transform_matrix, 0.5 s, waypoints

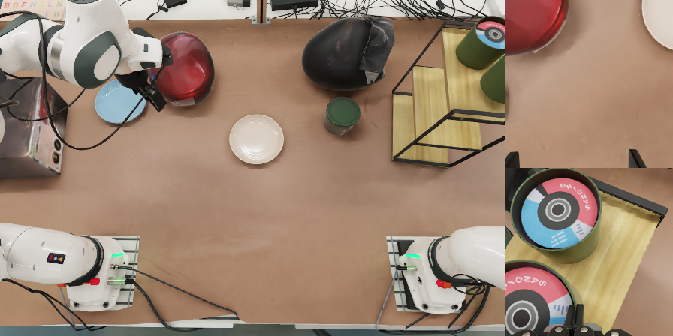R 419 -643 458, 35 19 -92, 33 -94 -7, 3. L 416 324 301, 0 0 -100, -64 -77 0, 88. Camera -37 23 1038, 32 1 -95, 0 -100 -2
right matrix: 0.878 0.329 0.348 0.419 0.278 -0.942 0.189 -0.643 0.390 -0.069 -0.918 0.458; gripper: 0.003
left matrix: 0.769 -0.639 0.001 0.416 -0.639 -0.769 0.005 0.324 -0.003 -0.004 -1.000 0.301; gripper: 0.088

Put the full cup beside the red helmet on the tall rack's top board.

right matrix: 0.877 0.335 0.344 0.419 0.283 -0.939 0.193 -0.645 0.388 -0.072 -0.919 0.431; gripper: 0.000
left matrix: 0.769 -0.639 0.000 0.415 -0.639 -0.769 0.005 0.324 -0.003 -0.003 -1.000 0.301; gripper: 0.089
